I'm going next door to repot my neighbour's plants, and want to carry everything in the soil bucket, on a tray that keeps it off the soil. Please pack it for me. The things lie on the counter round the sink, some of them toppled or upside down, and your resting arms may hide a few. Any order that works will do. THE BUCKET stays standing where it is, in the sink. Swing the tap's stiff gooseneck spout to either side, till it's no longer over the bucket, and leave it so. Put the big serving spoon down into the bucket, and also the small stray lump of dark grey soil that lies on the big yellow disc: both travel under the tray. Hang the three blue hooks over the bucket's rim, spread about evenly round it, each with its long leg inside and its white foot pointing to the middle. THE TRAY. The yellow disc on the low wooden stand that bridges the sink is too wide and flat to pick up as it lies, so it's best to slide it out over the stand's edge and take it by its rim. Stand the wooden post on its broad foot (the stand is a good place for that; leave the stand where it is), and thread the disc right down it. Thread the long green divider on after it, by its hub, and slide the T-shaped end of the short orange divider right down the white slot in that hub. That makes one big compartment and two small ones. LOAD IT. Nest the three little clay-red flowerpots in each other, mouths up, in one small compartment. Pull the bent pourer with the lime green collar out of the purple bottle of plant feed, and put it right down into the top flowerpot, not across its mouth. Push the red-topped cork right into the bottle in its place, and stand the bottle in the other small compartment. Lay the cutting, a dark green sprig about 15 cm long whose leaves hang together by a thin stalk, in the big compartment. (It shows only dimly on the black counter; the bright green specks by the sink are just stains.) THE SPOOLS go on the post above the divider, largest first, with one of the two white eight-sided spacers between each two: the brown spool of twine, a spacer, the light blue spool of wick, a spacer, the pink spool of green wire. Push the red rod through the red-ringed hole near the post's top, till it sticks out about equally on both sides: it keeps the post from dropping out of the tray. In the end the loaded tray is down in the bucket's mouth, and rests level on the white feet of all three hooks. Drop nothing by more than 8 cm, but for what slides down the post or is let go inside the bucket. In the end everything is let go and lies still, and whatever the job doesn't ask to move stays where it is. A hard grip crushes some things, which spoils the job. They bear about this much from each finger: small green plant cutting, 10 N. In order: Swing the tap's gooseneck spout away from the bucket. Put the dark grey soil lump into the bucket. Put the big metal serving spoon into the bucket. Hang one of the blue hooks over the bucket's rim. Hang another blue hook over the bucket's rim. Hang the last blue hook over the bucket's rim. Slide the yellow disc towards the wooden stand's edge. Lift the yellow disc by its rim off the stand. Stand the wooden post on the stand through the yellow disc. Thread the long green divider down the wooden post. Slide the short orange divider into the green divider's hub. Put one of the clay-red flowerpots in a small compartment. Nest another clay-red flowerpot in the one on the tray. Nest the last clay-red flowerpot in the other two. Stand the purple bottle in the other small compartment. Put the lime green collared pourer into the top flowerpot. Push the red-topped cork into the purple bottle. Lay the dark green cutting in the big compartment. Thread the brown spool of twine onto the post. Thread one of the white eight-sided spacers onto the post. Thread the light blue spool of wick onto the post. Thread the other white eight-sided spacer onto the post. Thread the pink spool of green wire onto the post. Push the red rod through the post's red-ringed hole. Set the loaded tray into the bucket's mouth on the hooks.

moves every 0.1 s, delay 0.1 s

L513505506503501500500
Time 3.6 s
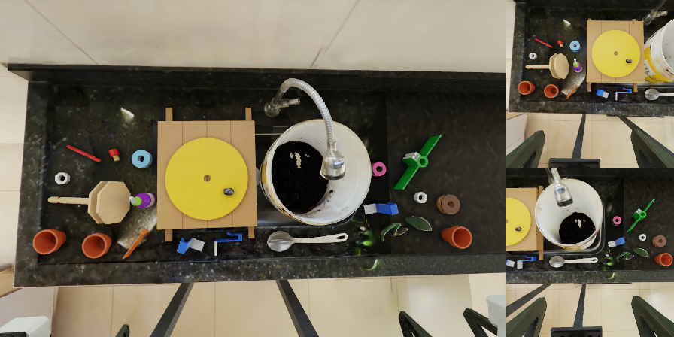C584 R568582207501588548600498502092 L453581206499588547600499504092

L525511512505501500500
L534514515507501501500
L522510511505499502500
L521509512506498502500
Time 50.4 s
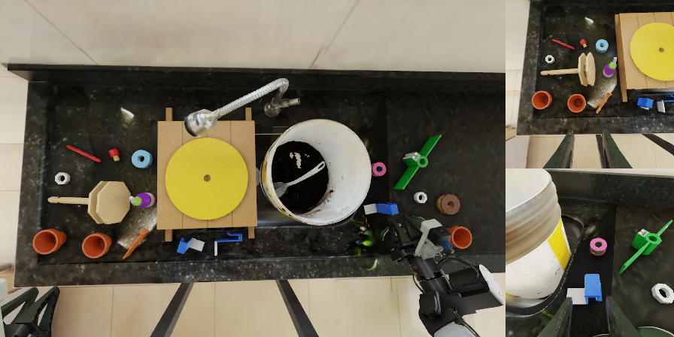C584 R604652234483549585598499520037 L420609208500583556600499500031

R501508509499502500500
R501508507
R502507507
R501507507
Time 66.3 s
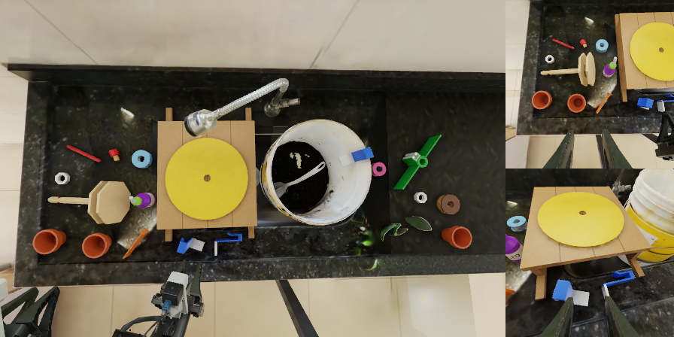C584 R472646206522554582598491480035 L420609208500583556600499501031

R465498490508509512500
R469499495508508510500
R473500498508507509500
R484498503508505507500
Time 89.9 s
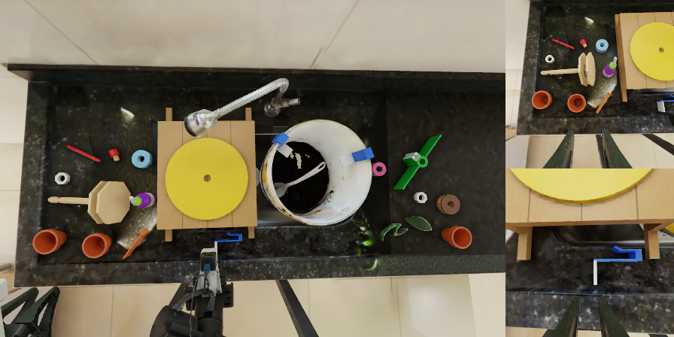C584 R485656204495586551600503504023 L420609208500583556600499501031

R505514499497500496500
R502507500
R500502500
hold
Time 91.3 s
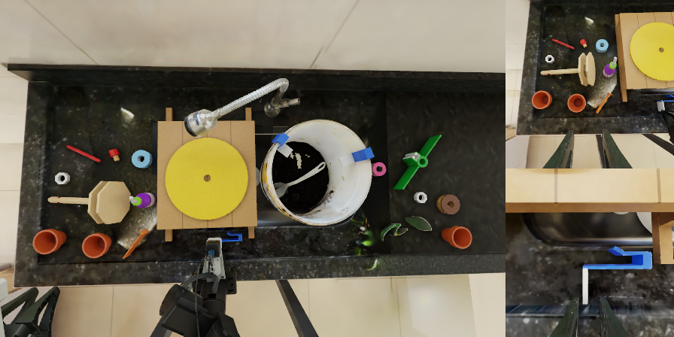C584 R487666206500588548600499504023 L420609208500583556600499501031

R494503507
R494502507
R494501507
R495500506
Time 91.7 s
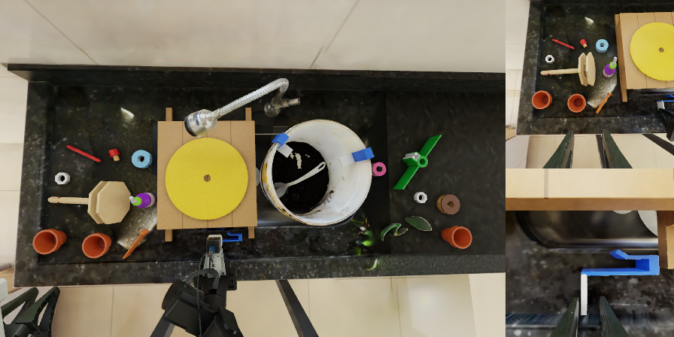C584 R487669207500588548600499504023 L420609208500583556600499501031

R495498504
R494497503
R494497503
R494497503
R494497503
R494497503
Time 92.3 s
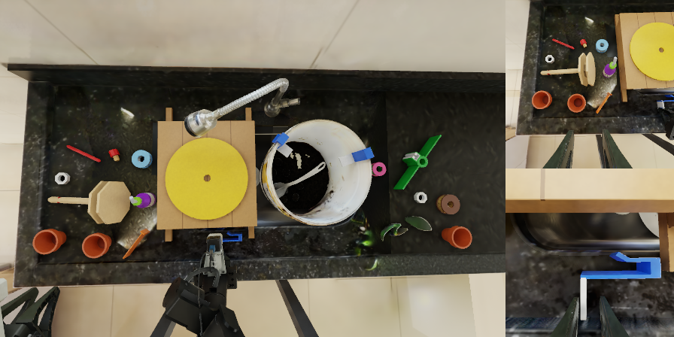C584 R487669208499588548600499504023 L420609208500583556600499501031

R495497503
R496498502
R498499501
hold
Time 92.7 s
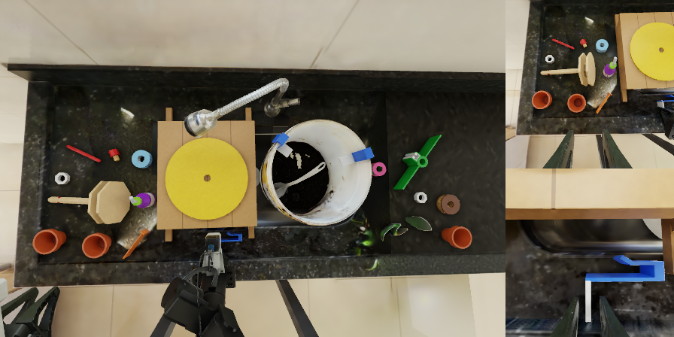C584 R486668208498587549600500504023 L420609208500583556600499501031

R500499500501500500477
R500499500501500500477
R500500500500500500495
hold
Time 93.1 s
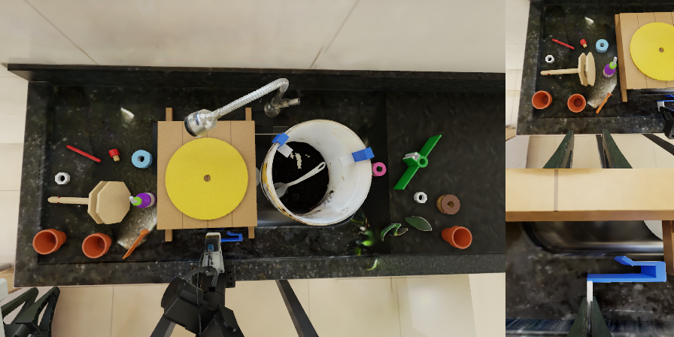C584 R486668209498587549600500504004 L420609208500583556600499501031

hold
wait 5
R499485497501499500497 L515500504498504495512
R497471494501498500497 L530500509496507489512
R495464495502498501497 L534498511497508488505
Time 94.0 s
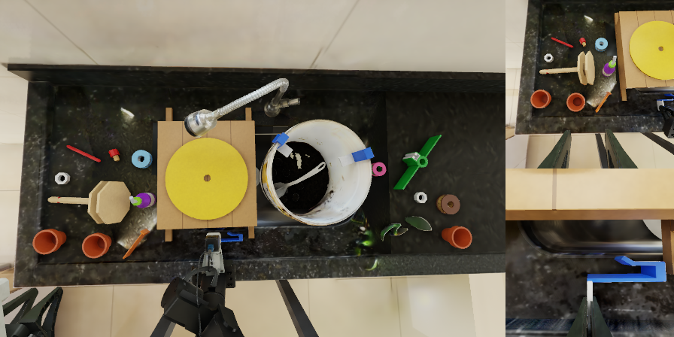C584 R488668207501588547600497504004 L423610207505585553600495498043

R493459494507491505497 L539491515499510485500
R497461490510485505497 L543488514498511483500
R505474488508487502497 L534488512499509487500
R510483485508484499497 L537488512499509486500
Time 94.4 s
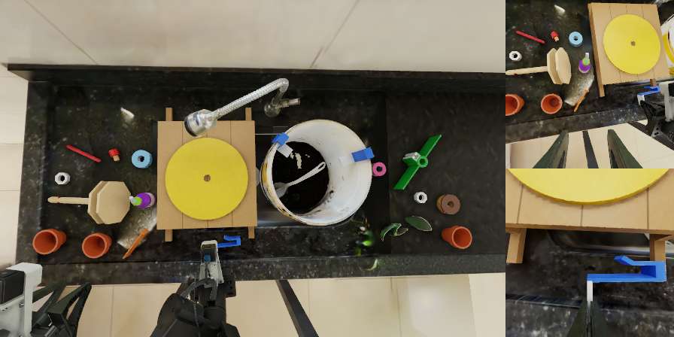C584 R485656206490584553599503514004 L434610210522585547598481489043

R509485484509482499497 L541487512499510484500
R509487485507484498497 L534489511499508486500
R507484486508483499497 L536489510498509485500
R507484485509480500497 L541487511498510483500
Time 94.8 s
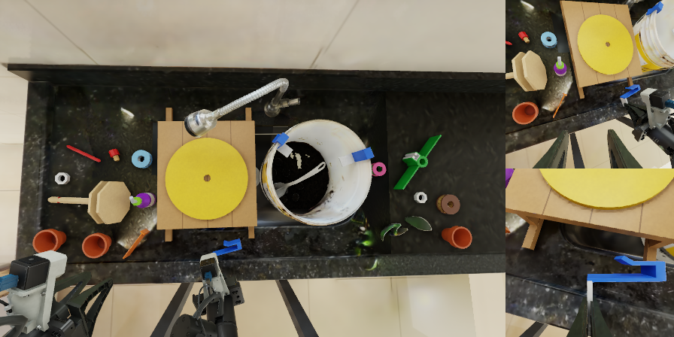C584 R487653204481579558596502528004 L444608212536584542593469482043

R507488485507484499497 L535488510499509486500
R509486488508484499497 L538488509498509485500
R512486490509483500497 L542487509497510483500
R512489491506486499497 L535488509498509486500
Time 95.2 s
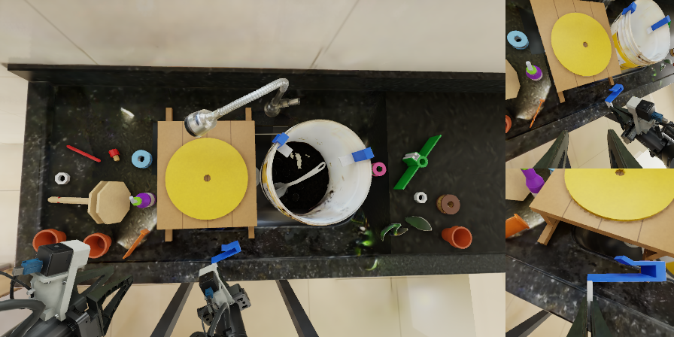C584 R489648201470572562590500544004 L455606215551579534586456475043

R509488490506483499497 L537489508497509485500
R507486489507480500497 L541487509497510483500
R506489489505483500497 L535488507498509485500
R504488489506481501497 L537488508497509484500
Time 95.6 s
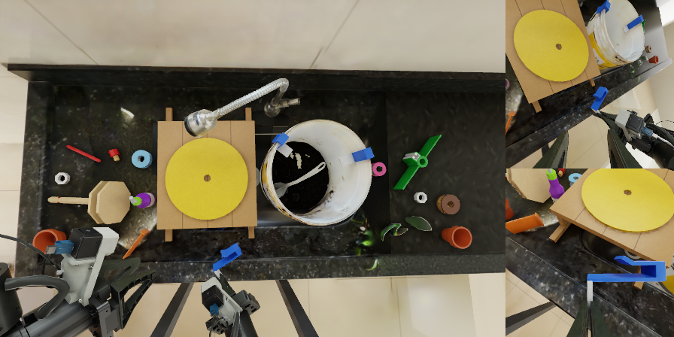C584 R491643199460568562582497557004 L465605218564573526577443470043

R504489489507479501497 L541486511498511483500
R505492489506483501497 L536487509499509486500
R503490489507481501497 L538488507500509486500
R503490489508478501497 L542485508501508486500
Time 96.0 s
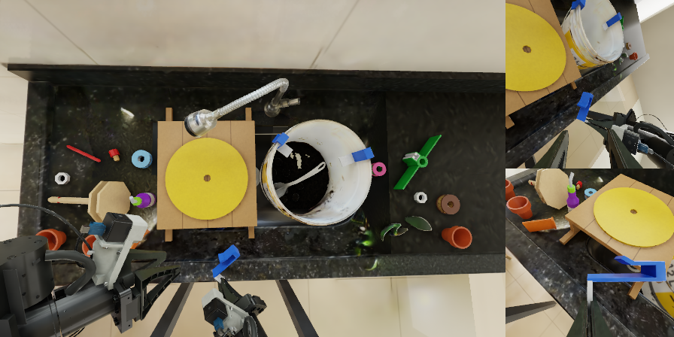C584 R491639199449562560573494569004 L474604220574565518567434466043

R503492490507482501497 L535487506501507488500
R502490490509480501497 L523495503499503492500
R503489491510478502497 L512500504499501495500
R505485495513476502497 L509503501498501497500
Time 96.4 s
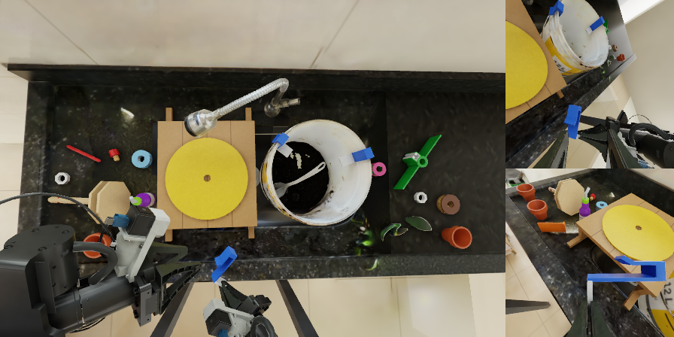C584 R493635200439556556561488578004 L482602222579559517560430461043

R504483495515474503497 L508504498497501498500
R501481498515472503497 L507504498497501498500
R499481500514473503497 L507504498497501498500
R495482498511476503497 L506504498498502498500
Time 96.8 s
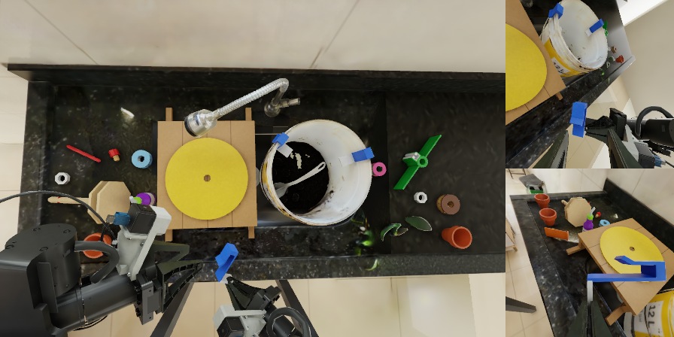C584 R496630204428547550545477586004 L482602223579558517560429462043

R493479501511475503497 L506504498498502498500
R495479502511475503497 L505504498
R496483500509479503497 L503503498
R495485496508481504497 L502502498
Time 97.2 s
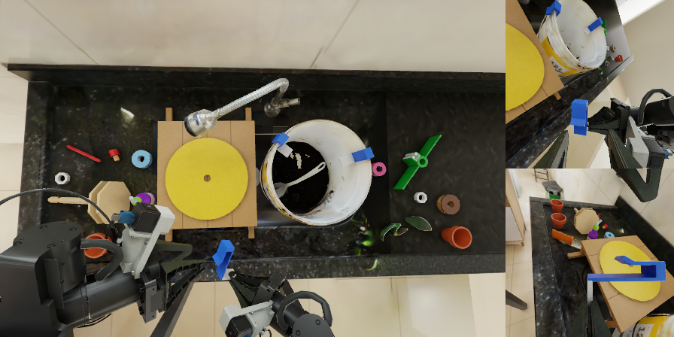C584 R497626207419543540529470591004 L484603222580558515559428463043

R496486496507484504497
R497486498506486503497
R498486498506487503497
R498486499507488504497
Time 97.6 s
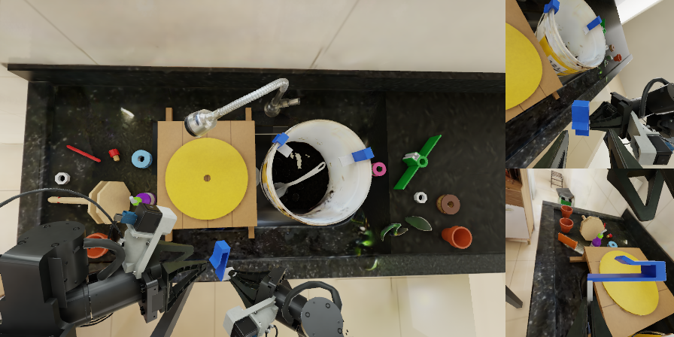C584 R497623208414539533519465592004 L484603222581557515558428463043

R498486499506488504497
R498489498504490503497
R497490497503492503497
R497492495502494503497
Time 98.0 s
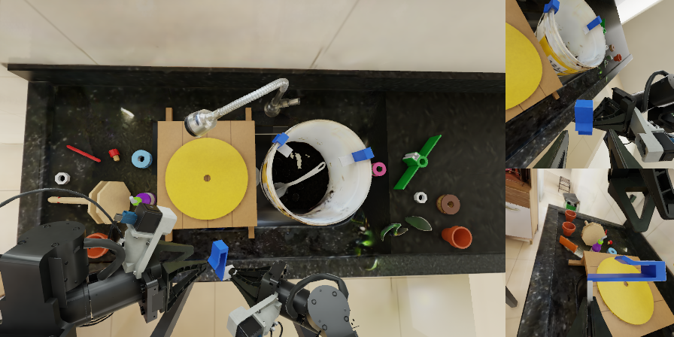C584 R497621210411537528513461591004 L484603222581557515558428463043

R498494495501496502497
R499494496501497502497
R499494497500497502497
R499495497
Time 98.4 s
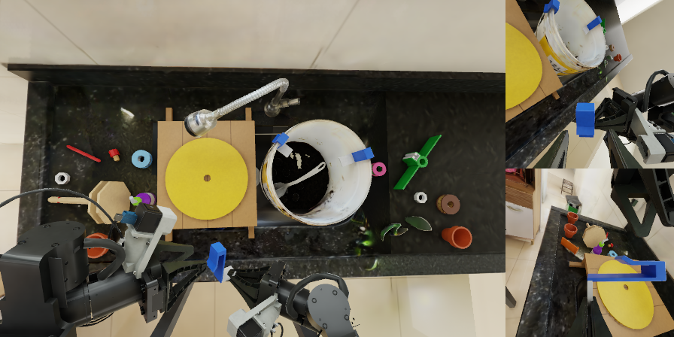C584 R496621209410536526511461591004 L484603222581557515558428463043

R499496498
R500497499
R500498500
hold
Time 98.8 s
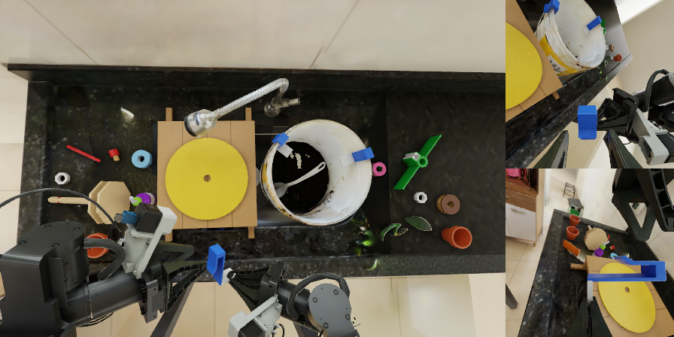C584 R496620208410535525510461592004 L484603222581557515558428463043

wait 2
L506505502
L511508503
L511509502
L509510502
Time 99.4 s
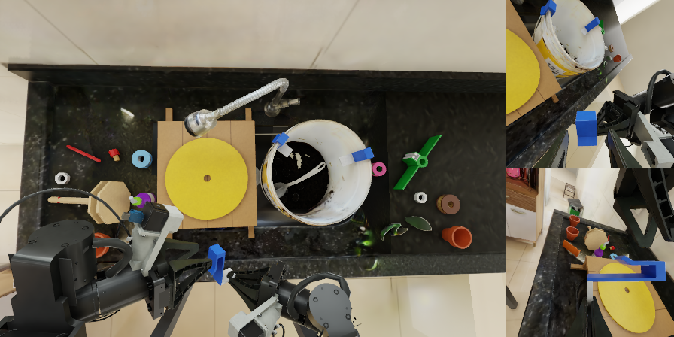C584 R496620208409535525510461592004 L487604222582556514557428460043

L507510503498498501500
L507511502498498502500
L506510502497498502500
L504509502498498502500
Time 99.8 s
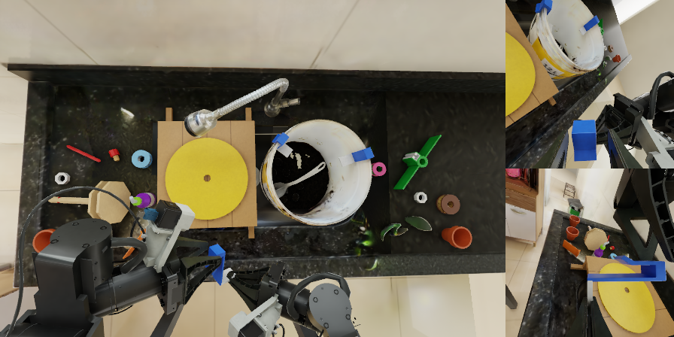C584 R496620208409535525510461592004 L490606223582556514557427461043

L504508503
L504509503
L503507503
L500506502
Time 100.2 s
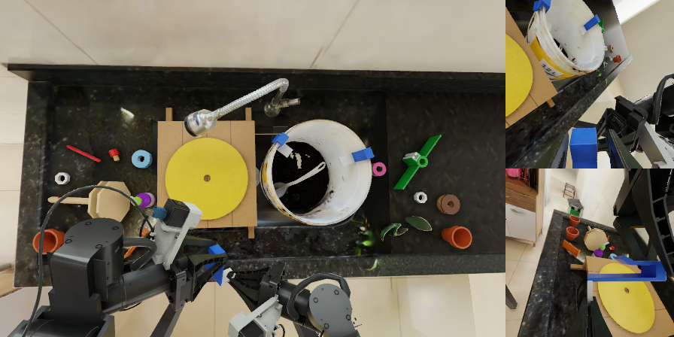C584 R496620208409535525510461591004 L492608223582556514557427461043

L499505502
L498504502
L498504502
L498504501
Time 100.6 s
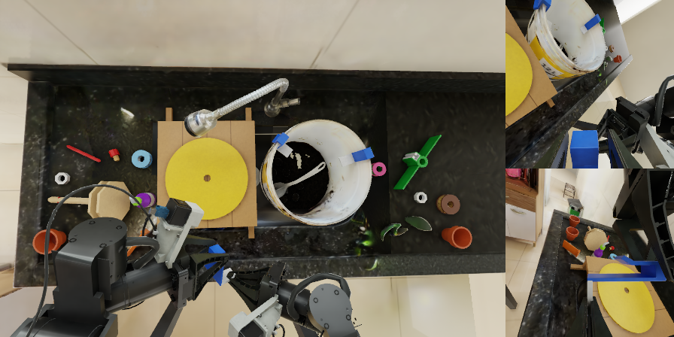C584 R496620208409535525510461591004 L492608223581556515557427462043

L499503501
L499502501
hold
L500500500500500500460
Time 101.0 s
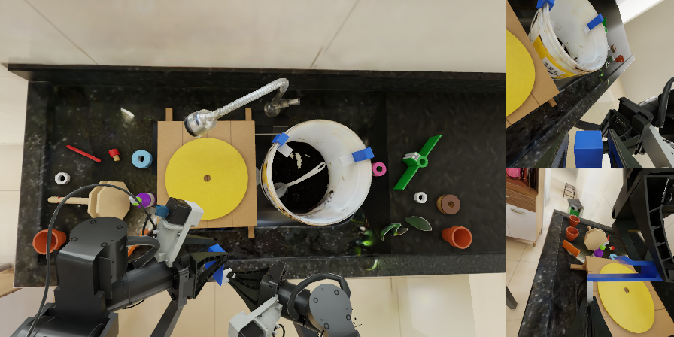C584 R496620208409535525510461591004 L492609224580558515558428463043

L500499500500500500460
L500499500500500500476
L500499500500500500476
L500499500500500500476
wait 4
R500500500500500500514
R500500500500500500512
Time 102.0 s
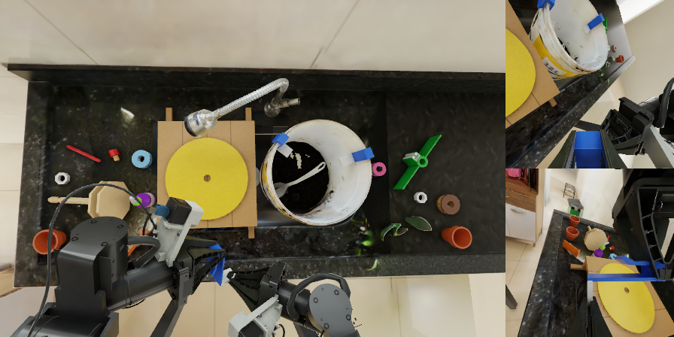C584 R496620208409535525510461591007 L492609224580558515559428463025

R500500500501500500508
hold
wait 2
R509495497
R519489494502500500500
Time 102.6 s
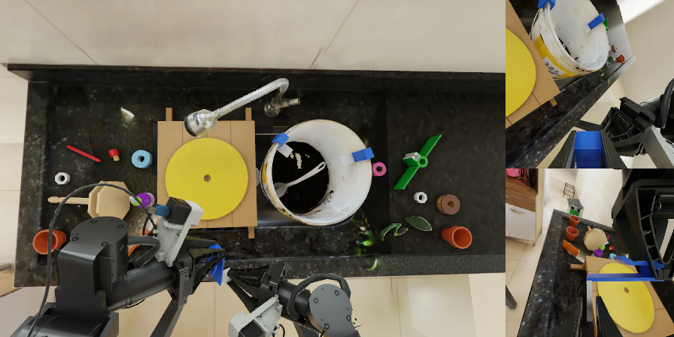C584 R497619209410535525510461591016 L492609224580558515559428463025

R519489494
R512492493502497501500
R507499493499497501500
R507499494499497501500
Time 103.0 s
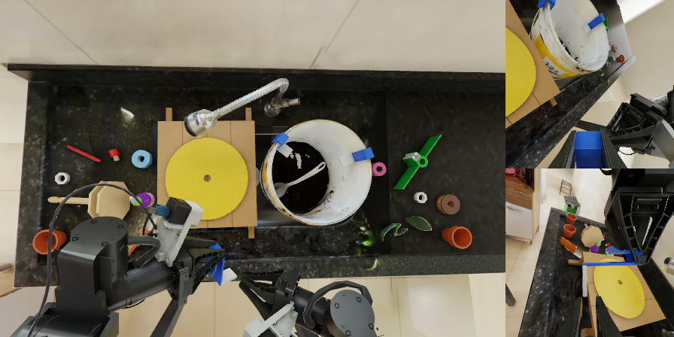C584 R503617208411536528512460591016 L492609224580558515559428463025

R507498494500497501500
R507498494500497501500
R503497495500497502500
R500497495500497502500
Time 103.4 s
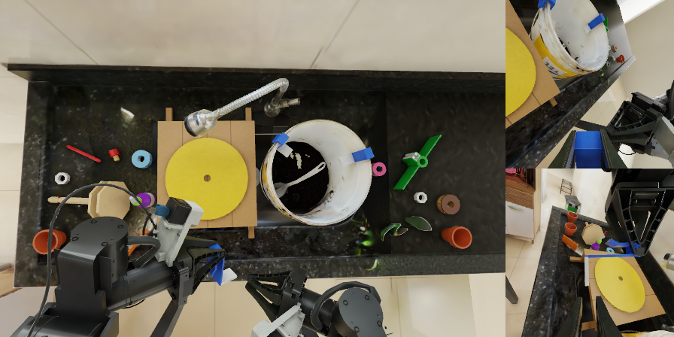C584 R505617207411536528512460591016 L492609224580558515559428463026

R499498496499497502500
R499499496499497501500
R499499496
R498499497
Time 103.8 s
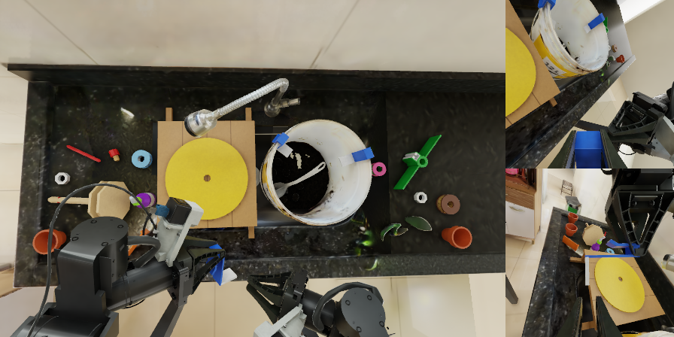C584 R505616206410535527511460591016 L492609224580558515559428463026

R499499498
hold
hold
hold
